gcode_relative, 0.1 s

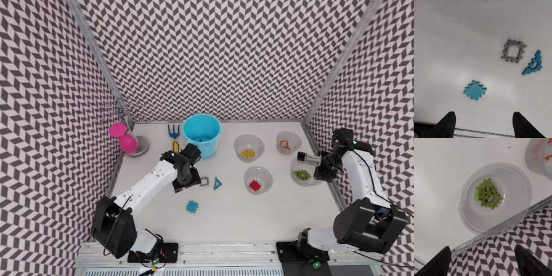R 282 -404 179, 22 -7 -97, 89 -40 23, 75. L 239 163 138, 12 -7 -99, 33 -94 11, 66. Camera -103 74 892, 63 1 -78, 0 -100 -1

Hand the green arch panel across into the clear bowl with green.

T1 G91 G1 X0.0 Y0.0 Z0.0 A0.0 B0.0 C0.0 S75.4
T2 G91 G1 X0.3 Y-0.1 Z0.3 A0.0 B0.0 C0.0 S66.9
